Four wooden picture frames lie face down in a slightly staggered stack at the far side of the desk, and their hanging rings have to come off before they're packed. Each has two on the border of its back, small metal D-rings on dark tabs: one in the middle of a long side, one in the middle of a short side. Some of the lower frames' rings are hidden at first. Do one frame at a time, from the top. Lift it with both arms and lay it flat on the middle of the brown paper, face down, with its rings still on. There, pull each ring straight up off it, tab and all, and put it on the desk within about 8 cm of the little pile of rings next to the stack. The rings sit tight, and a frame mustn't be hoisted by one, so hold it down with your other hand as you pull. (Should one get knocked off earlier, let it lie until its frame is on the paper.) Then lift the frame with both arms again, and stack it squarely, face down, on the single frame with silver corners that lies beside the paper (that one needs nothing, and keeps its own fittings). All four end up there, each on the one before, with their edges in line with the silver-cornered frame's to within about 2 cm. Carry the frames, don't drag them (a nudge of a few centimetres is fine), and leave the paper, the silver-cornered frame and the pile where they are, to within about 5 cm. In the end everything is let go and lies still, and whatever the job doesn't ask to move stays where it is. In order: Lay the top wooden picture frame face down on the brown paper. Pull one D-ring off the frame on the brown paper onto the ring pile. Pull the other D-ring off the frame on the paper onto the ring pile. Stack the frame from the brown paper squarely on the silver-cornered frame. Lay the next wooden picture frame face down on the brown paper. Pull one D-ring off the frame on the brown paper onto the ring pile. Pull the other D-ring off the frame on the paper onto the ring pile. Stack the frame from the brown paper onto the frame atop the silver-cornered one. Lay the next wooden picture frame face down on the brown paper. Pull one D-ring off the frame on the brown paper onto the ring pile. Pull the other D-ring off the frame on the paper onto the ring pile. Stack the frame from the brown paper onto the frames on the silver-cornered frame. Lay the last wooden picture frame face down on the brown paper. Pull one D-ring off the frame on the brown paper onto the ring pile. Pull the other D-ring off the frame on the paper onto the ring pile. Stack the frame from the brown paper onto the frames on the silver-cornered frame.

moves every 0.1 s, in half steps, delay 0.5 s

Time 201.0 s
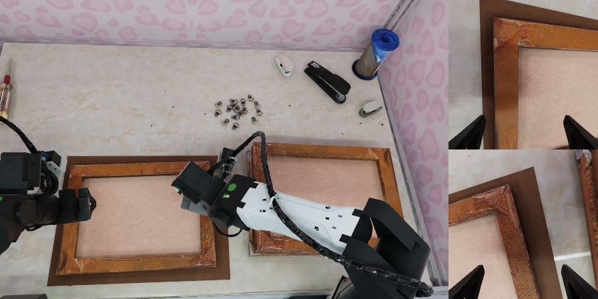C564 R510703316494592538597514481089 L435702309521592532596475509090

R469474516514500516500 L489492510510500506500
R473476514512500515500 L489492510510500506500
R474476512511500513500 L489492510507500507500
R474476512511500513500 L489492510507500507500
R474476512511500513500 L489492510510500506500
R474476512511500513500 L489490510510500506500
R474476512511500513500 L489492510507500507500
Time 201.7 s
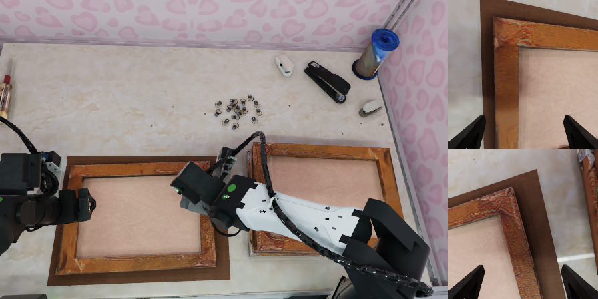C564 R509702317493592540597516481089 L435702309521592532596475509090

R474476512511500513500 L489492510507500507500
R477478511511500513500 L489492510507500507500
R483480508508502510500 L489492510507500507500
R489482507505502508500 L489492510507500507500
R495486504504502505500 L491492511509500505500
R495486504504500505500 L494492510507500504500
R495486504504500505500 L496494507506500501500
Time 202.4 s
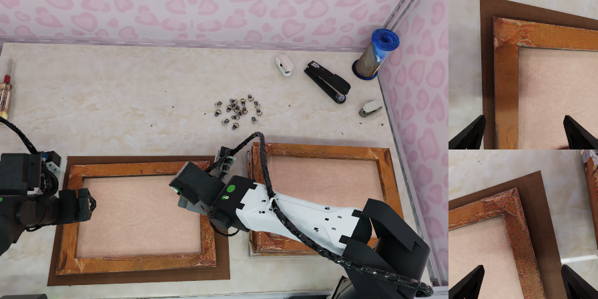C564 R508702317491591541597518482089 L435702309521592532596475509090

R495486504504500505500 L497496505
R496486502 L498496503
R496486502 L498498503
R496488502
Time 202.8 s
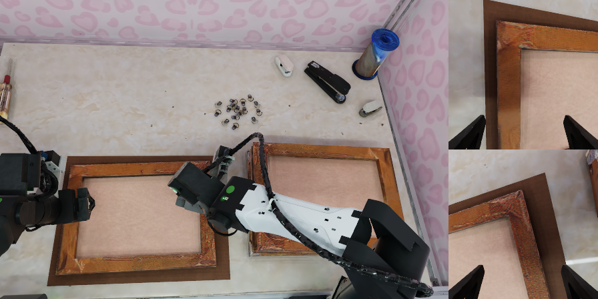C564 R507701318490590542596520482089 L434701309519592533597477508090

R499492502
R499494502
R499494502
R499494502
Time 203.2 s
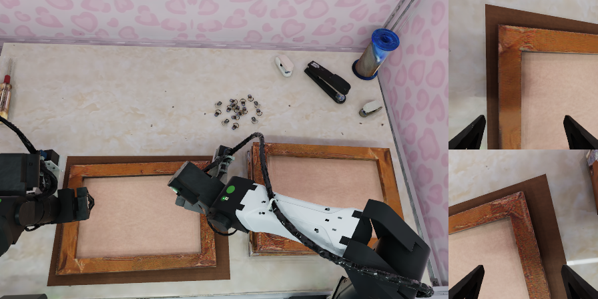C564 R506701318489590543596521482089 L434701310519592534597477508090

R499494502
R499494502
R499494502
R500494500
hold
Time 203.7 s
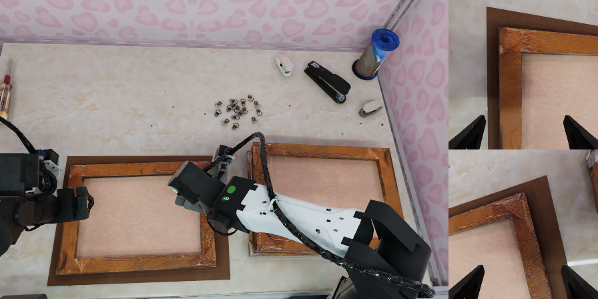C564 R506700318489589544596521482089 L433701310519592535597477508090

hold
hold
hold
R498512499 L498508499
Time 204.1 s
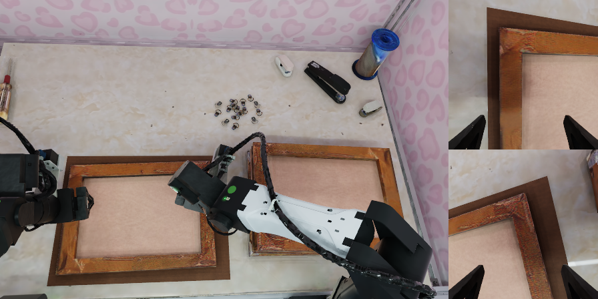C564 R506700318488589544596522482089 L433701310518592536597477508090

R497524498497500501500 L497518498499502502500
R498532496 L497526498
R499538495496500500500 L497528498
R500546496495500497500 L496530500496502502500
R499550495493500496500 L496530500
R500554493491500495500 L495530501
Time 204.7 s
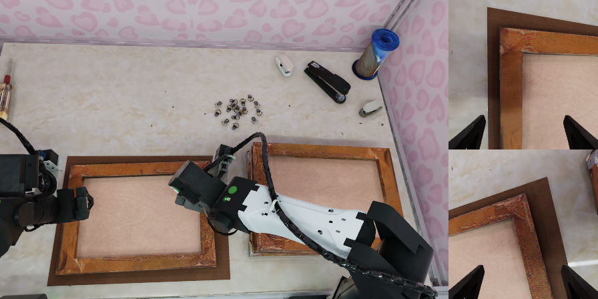C564 R506700318488589544596522482089 L433701310518592536597477508090

R501552494491500495500 L494532499498502503500
R502552492493500496500 L493530500
R502552492493500496500 L495530501498502503500
R486542492493500500500 L504522500497502501500
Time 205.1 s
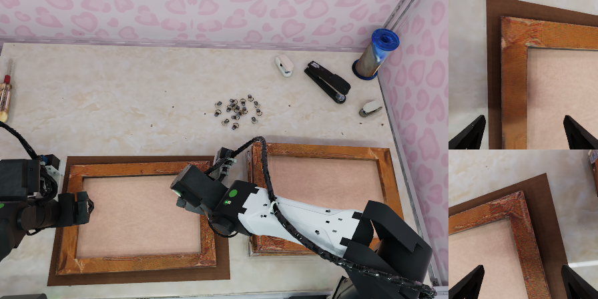C564 R507703318487589544596523482089 L433705309518592535597478507090

R472528492492498505500 L516514500497502498500
R460518492493496507500 L523514493495502497500
R454516491492496509500 L531514488491502495500
R447514491491494511500 L533514485490502494500
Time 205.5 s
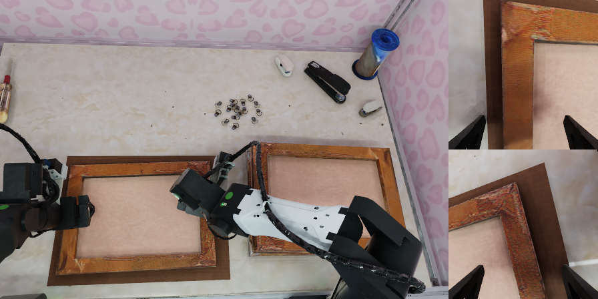C564 R507708317489590543596520481089 L432710308518593533597479507090

R443512489490494513500 L534514483489502491500
R432488492495492527500 L537504482490504478500
R419464495499490544500 L542492481491504464500
R397442496503486560500 L551482482493508451500
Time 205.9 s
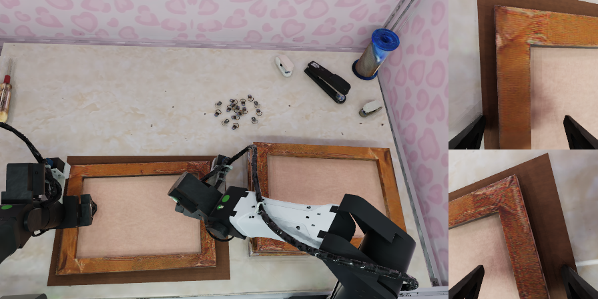C564 R505710317488589543596522481089 L434711310519592535597478505090

R376420497505484576500 L566474480493512439500
R354398497507480589500 L580468476495518431500
R333378501508476601500 L592460476497522425500
R335380502507476596500 L593464477497524432500
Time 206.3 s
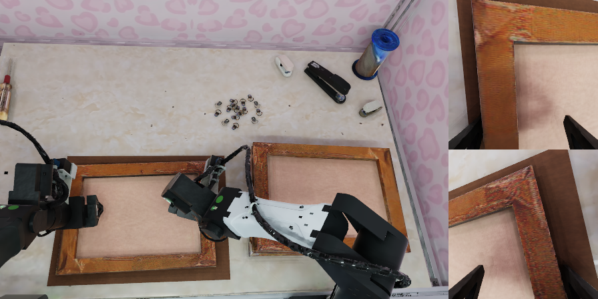C564 R502711316485589543595524482089 L437711309522591534597475504090

R335384502507476589500 L595466476497524440500
R335384502507476584500 L596468477497524444500
R335386502505476583500 L596468477497524444500
R335386502505476583500 L596468477497524444500
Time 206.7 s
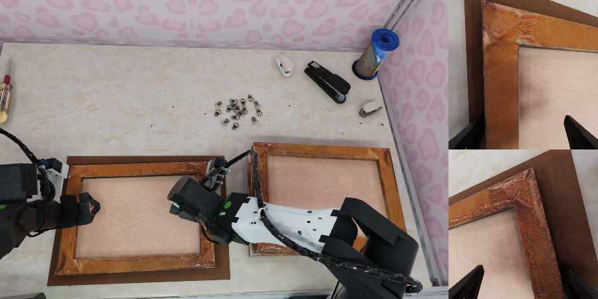C564 R501710316478587545593532483090 L436709309532588536593463508091

R335386502505476583500 L596468477497524444500
R335386502505476583500 L596468477497524444500
R335386502505476583500 L595468476497524444500
R334368504509476585500 L596454481498526445500
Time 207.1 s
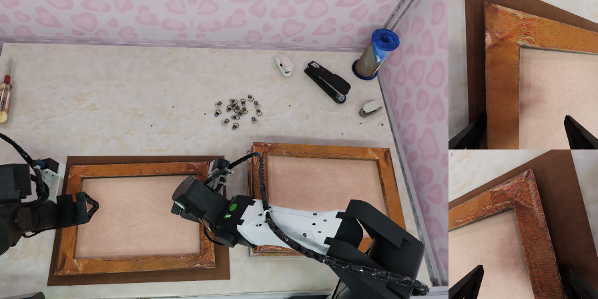C564 R501709316475585546592536483090 L435709309535586536591460508091

R333350505511476586500 L597442484501526444500
R332332507512476587500 L596428488503526445500
R330316509513476590500 L596414493506526445500
R329300511515476591500 L596402500510528445500
R327292514517476590500 L596396507515528446500
R326286516517476590500 L595396509515528446500
R325282515517476590500 L597396510516528444500
R326294513518474589500 L597408506513528445500
R328308512517474588500 L599420502511530443500
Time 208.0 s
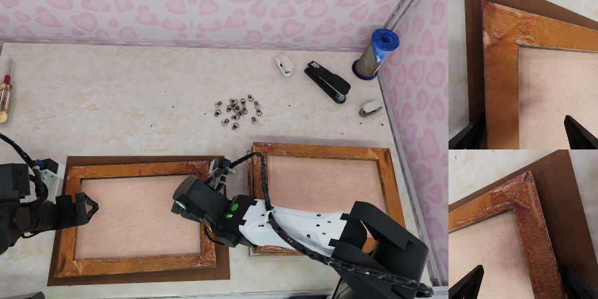C564 R502707316474585546591537483091 L436707308535587535591460508091

R329322511517474588500 L601428496508530444500
R329328511517474588500 L602432494508530444500
R329328511517474588500 L601432496508530444500
R329328511517474588500 L601432496508530444500
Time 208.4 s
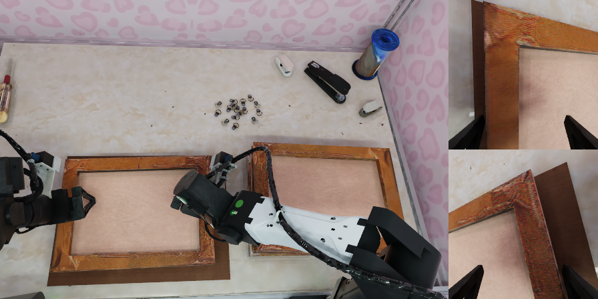C564 R501700317473584547591539483091 L435701311535586538591460507091

R329328511517474588500 L601432496508530444500
R329328511517474588500 L601434496508530444500
R337312510518474586500 L607410493508528441500
R344296510519474584500 L611388491508528441500
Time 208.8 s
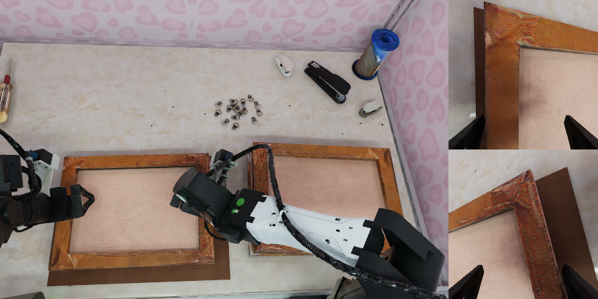C564 R501699317473584548590539483091 L435700311535586538591460507091

R352270508520474582500 L616360491509528442500
R359256508518474581500 L619346493508530444500
R371252503516472580500 L630340490508532444500
R380256497515470579500 L635342486506532445500
R402274496514468577500 L657348488507534446500
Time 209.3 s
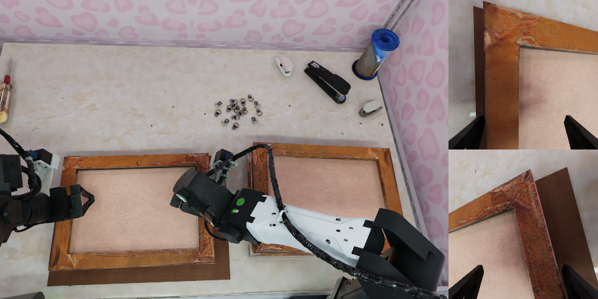C564 R501698317473584548590539483091 L435699311535586538591460507091

R419290498513466574500 L672350495509534447500
R441320501513464571500 L695366500509534447500
R450344502513462571500 L704380503510532445500
R454368502514458569500 L711392507510530445500
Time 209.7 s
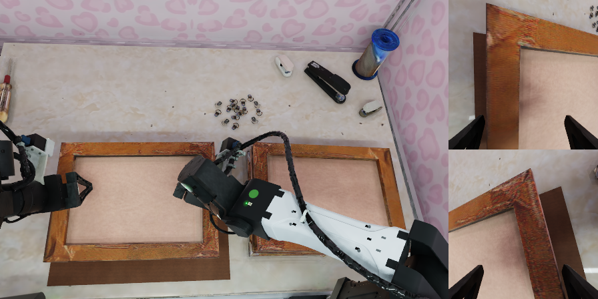C564 R504684318473582550590540483091 L438684313536584542591459504091

R456394499513454567500 L715394517512528442500
R460414497511450563500 L718382530520524440500
R465424495510448560500 L722364544530520436500
R471432494511446556500 L726350552535518432500
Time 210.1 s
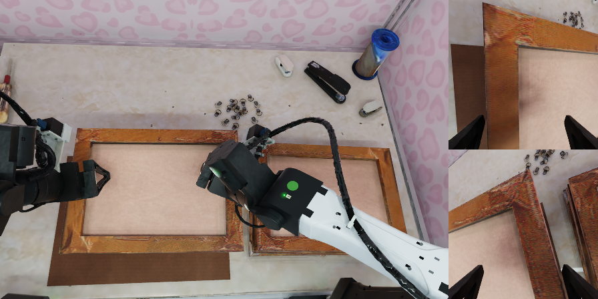C564 R517672320476582552590539480091 L451672314539582542591458499091

R476438490508446552500 L730340556537516431500
R480446487507444549500 L735334557538516430500
R483454482504444547500 L739330554538514427500
R483462478501444548500 L741328551539514425500
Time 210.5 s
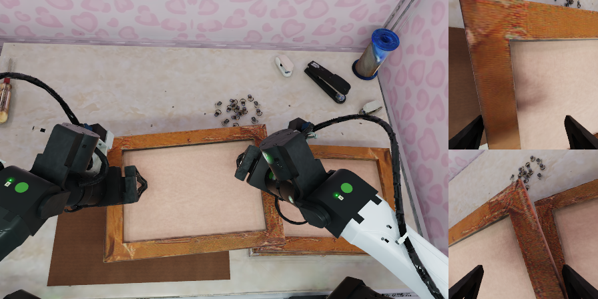C564 R534669322476581554589540479091 L469674311540586532591458501091

R485468474500444547500 L742326549538512422500
R484472472496446549500 L743324548538512422500
R484474472495448551500 L745320544537512420500
R481472474495450553500 L744322539535512420500
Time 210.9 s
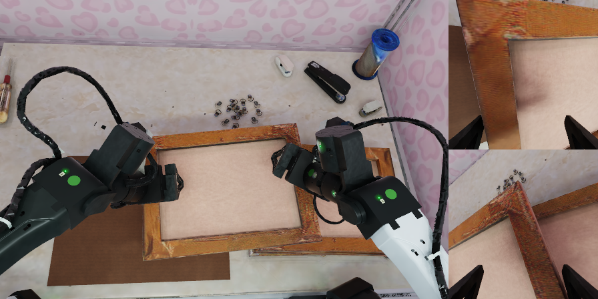C564 R552668324477580555588541478091 L486674312541586530590457501091

R476466478498452557500 L744326530531512423500
R473452486505456561500 L744330523530512424500
R470448488507458565500 L745334514527514425500
R465448493509462569500 L743342501523516425500
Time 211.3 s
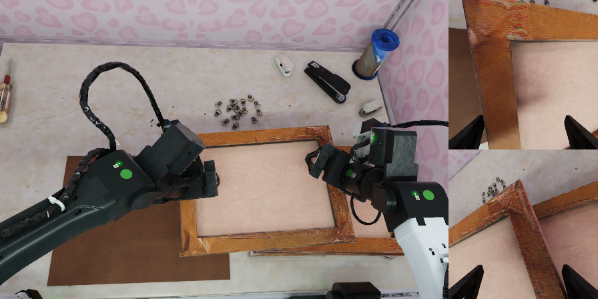C564 R570670324479582553589539475091 L504673315541586530590457501091

R461450495510464572500 L741348493520518425500
R450460498511468575500 L734360486519518427500
R442470500511470577500 L729370478516520428500
R416484500512472576500 L704382473516520428500
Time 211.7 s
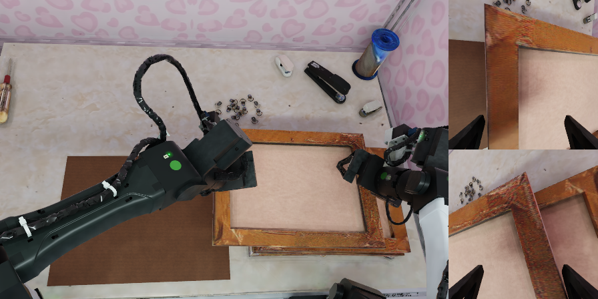C564 R588673323482586547589535472091 L522670320542584535589455501091

R395492499514474577500 L686390468517520426500
R373478500515476575500 L663380464517522426500
R368468501514480577500 L659364466519522423500
R368462501514482577500 L656358467517522422500
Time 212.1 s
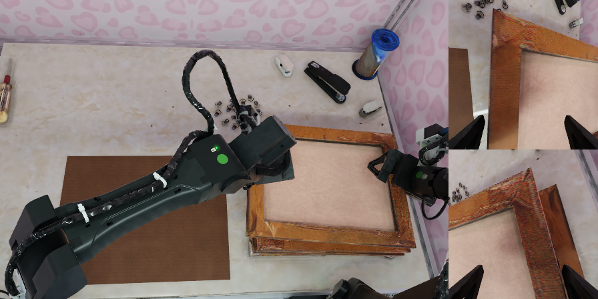C564 R605674323482587545590533472091 L539669324543582537588453501091

R369460500511482577500 L656358467517524422500
R369462500511482577500 L657358465517524422500
R368462497511484577500 L657358465517524422500
R368460497511484577500 L657358465517524422500
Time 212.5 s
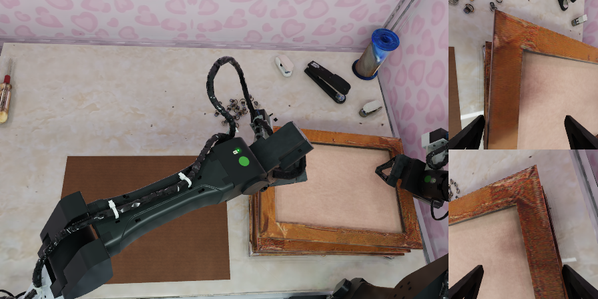C564 R610679323480587544591533476091 L544674324541583537589455503091

R368460497510484576500 L657358465517524422500
R365466495511482577500 L653362460517520422500
R363470491511480577500 L652366455519516420500
R358476486509478578500 L648372450517514419500
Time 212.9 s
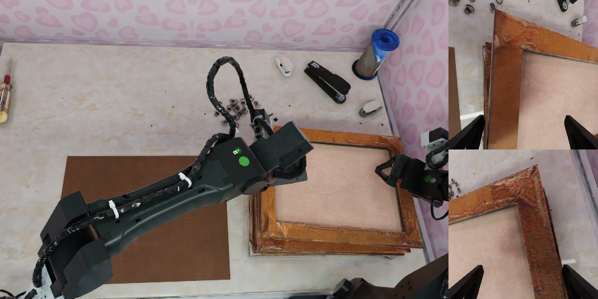C564 R610679324480587545591533477091 L544674325541583538589455503091

R354478481506478579500 L646368446517514419500
R356480482505482580500 L648358450518516417500
R361482483503484579500 L651348461519518415500
R362482484502486581500 L653342469522518415500
R364482485502488581500 L652342473522520415500
R362484484500488580500 L654346475521520416500
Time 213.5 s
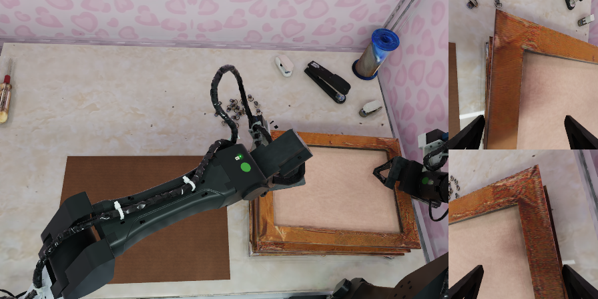C564 R610680323479587544592533480091 L543679323538584538590456506091

R362488481499490582500 L653356472520520418500
R363490479497490582500 L653368472519520420500
R361492478496490584500 L653380472516520421500
R359486477496490584500 L653380472515520422500
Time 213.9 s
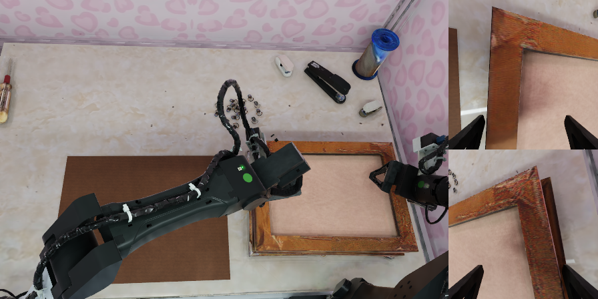C564 R609683322477587543592533481091 L543685320536586536591459508091

R359480477497490582500 L653380472514520424500
R359478477497490582500 L653382472514520424500
R359478477497490582500 L653382472514520424500
R359478477497490582500 L653382472515520425500
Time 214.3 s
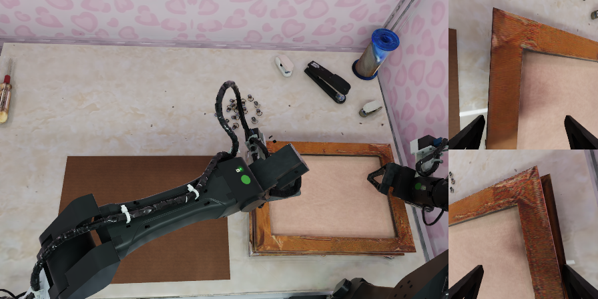C564 R609686322477587543592533481091 L543685320537585537590457508091

R359478477497490582500 L653382472515520425500
R359478477497490582500 L653382472514520424500
R359478477497490582500 L653382472514522424500
R388480481497492566500 L623404479511516439500
R416482484496494549500 L593426486508512456500
R445482487497496531500 L565448493506508471500
R473484491498498515500 L535470500502504485500
R495476497501498510500 L514474499501502491500
R514468504502500504500 L491476499501500498500
R511446505504500505500 L492452498
R505432503503498507500 L497428493
R475432503503496511500 L472414488
R449434504504496516500 L449406488502502497500
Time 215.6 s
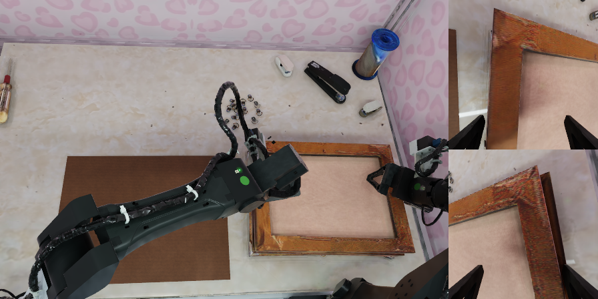C564 R609686322477588543592533481091 L543685320537585538590457508091

R427440505505498519500 L422416483500500500500
R419436509505498522500 L408430481500500504500
R440450510506500520500 L435460484
R463466508505502519500 L464484485497502505500
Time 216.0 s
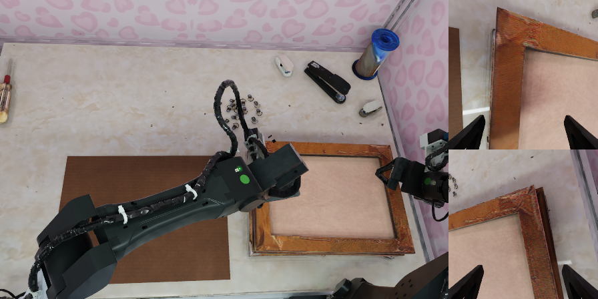C564 R611679323480587545593531481091 L542683320537585537590458508091

R476482504501502517500 L488498488497502505500
R481486505501500517500 L492504490497502505500
R480486506502498515500 L494504491
R481486507503496514500 L495502492
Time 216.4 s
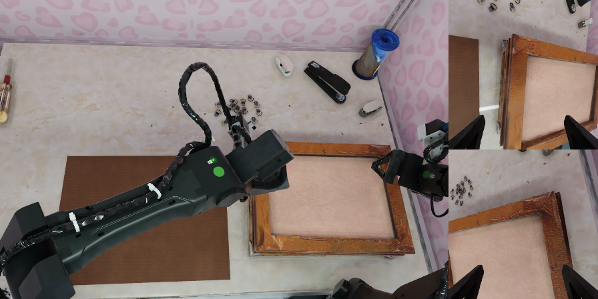C564 R604670324478586546593532483091 L532670319539584538589455508091

R483486508503496514500 L495502492
R483484508504496512500 L495502492
R483486508504496512500 L495502492
R483486508504496512500 L497500493
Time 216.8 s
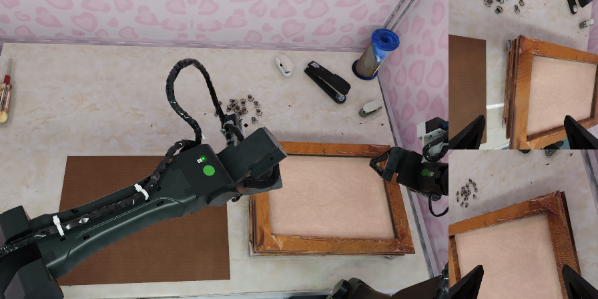C564 R603669324478586546592534481091 L530668318538585538590456508091

R483486508504496512500 L497500493
R483486508504496512500 L497500493
R483486508504496512500 L499498495
R483488508504496512500 L499498495
R487492506503498511500 L498498496
R491498504502498508500 L498498496
R495500501500498507500 L499498495
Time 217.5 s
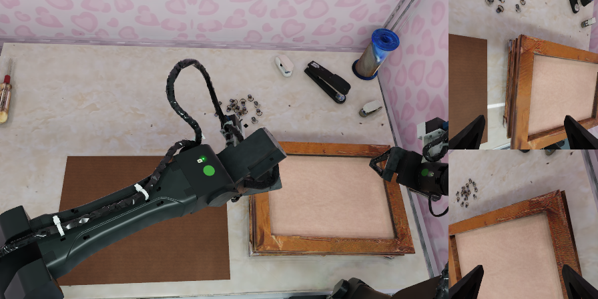C564 R602669323478586546592534481091 L529669317537585537590457508091

R496502502 L499498495
L499498495
L498498496
L499498495
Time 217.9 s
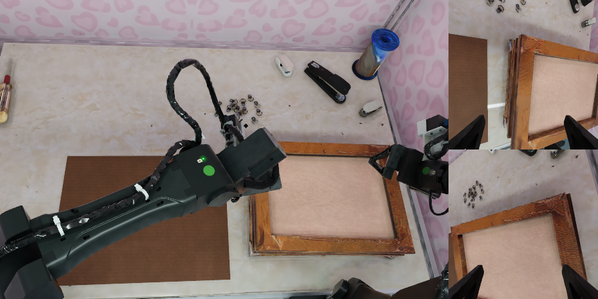C564 R601667324474584547591537483091 L529669317537585537590457508091

L499498497
L499498497
L499498497
L499498497
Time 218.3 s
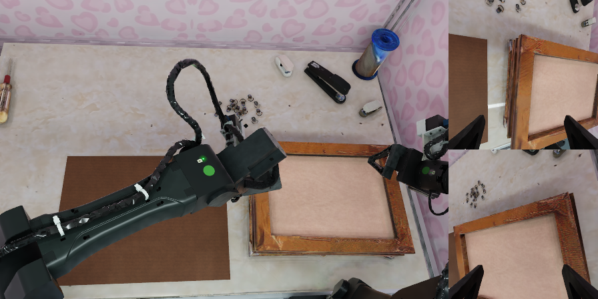C564 R600667324473584547591539483091 L529669317537585537590457508091

L499498497
L499496497
L499498497
L500496496
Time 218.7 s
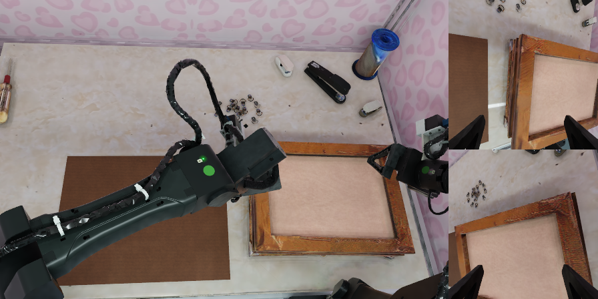C564 R600667325472584547590540483091 L529669317537585537590458508091

L501496498
L501496498
L501496498
L501496498
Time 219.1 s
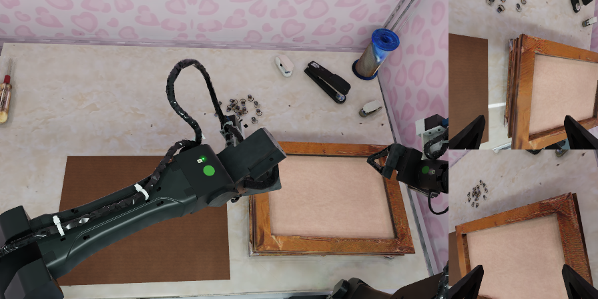C564 R600667325471583547590540484091 L529669317537585537590458508091

L501496498
L501496498
L501496498
L501496498
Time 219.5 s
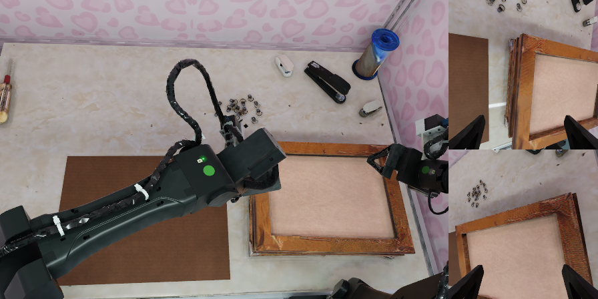C564 R600667325471583547590540484091 L529669317537585537590458508091

L501496498
